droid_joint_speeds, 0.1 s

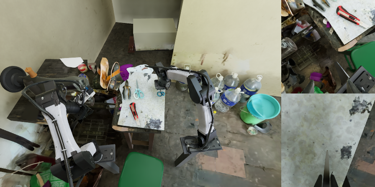R joints 25 121 88 -44 6 22, 415 -131 42, 26 2 -97, 5 -100 -1, 9. L joints 21 60 74 -93 28 65, 173 296 260, 34 -36 -87, -71 -70 1, 43. Camera -200 50 905, 56 -3 -83, -10 -99 -3

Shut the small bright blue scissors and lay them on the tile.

[-0.01, 0.08, -0.13, 0.32, 0.02, 0.07, 1.00, 0.00, 0.00, 0.00, 0.00, 0.00, 0.00, 0.52]
